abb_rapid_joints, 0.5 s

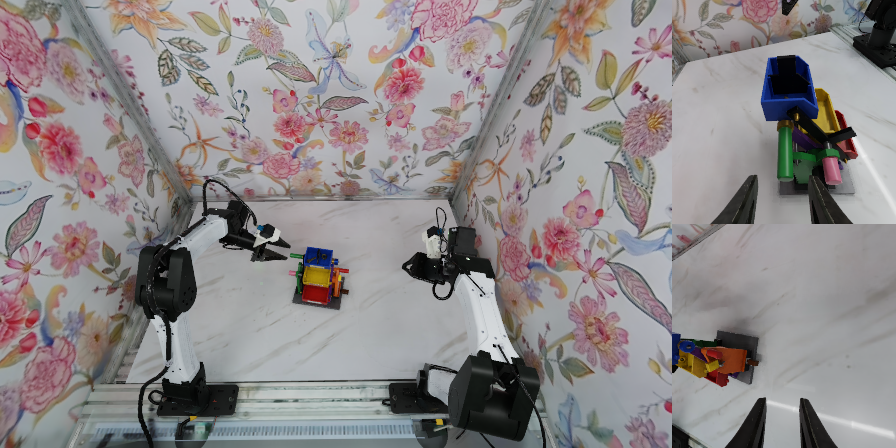R joints -12 71 57 -49 -31 4, 300 -277 189, 50 43 -76, 0 -87 -49, 25. L joints -8 118 92 -60 66 94, 374 96 166, -10 -90 -41, -98 17 -13, 38. Camera -120 -61 901, 64 0 -77, -1 -100 0
T_ROB_R: MoveAbsJ [-12.1,71.1,57.5,-48.8,-31.2,4.4], vmax, fine, tool0;
T_ROB_R: g_MoveTo 25.2;
T_ROB_L: MoveAbsJ [-8.0,118.1,92.3,-60.1,66.0,93.8], vmax, fine, tool0;
T_ROB_L: g_MoveTo 38.2;

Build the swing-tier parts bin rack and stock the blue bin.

T_ROB_R: g_MoveTo 25.3;
T_ROB_L: MoveAbsJ [-3.9,109.7,89.5,-63.6,59.9,78.3], vmax, fine, tool0;
T_ROB_L: g_MoveTo 38.9;
